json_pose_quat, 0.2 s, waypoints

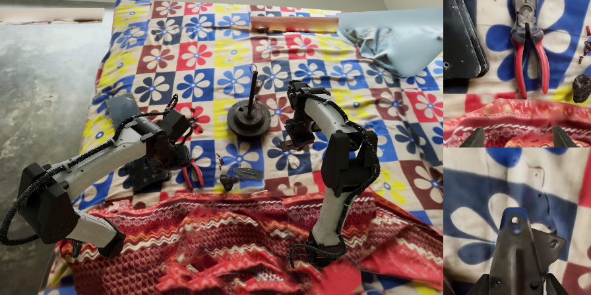R 380 -278 91, 2 -14 -99, -96 -28 2, 50. L 238 137 135, 18 -13 -98, 26 -95 17, 61. Camera -145 -6 864, 54 0 -84, 4 -100 2
{"right": {"position": [0.380, -0.278, 0.091], "rotation": [0.051, 0.798, -0.598, 0.052], "gripper": 0.050}, "left": {"position": [0.238, 0.137, 0.135], "rotation": [0.076, 0.984, 0.138, 0.079], "gripper": 0.061}}

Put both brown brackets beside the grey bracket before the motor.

{"right": {"position": [0.369, -0.249, 0.122], "rotation": [0.049, 0.796, -0.602, 0.047], "gripper": 0.008}, "left": {"gripper": 0.062}}
